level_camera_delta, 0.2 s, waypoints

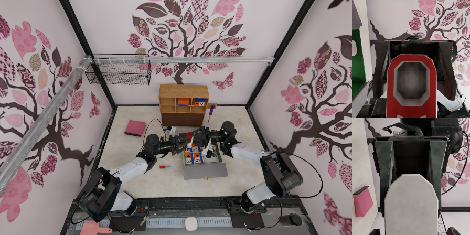R 86 640 393, -100 0 -5, 0 -100 -1, 61. L 65 643 365, 97 0 24, 0 -100 0, 36. Camera 890, 1 77 64, 100 -1 0

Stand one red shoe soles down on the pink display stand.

R509503499500500499501 L490502498499501500495
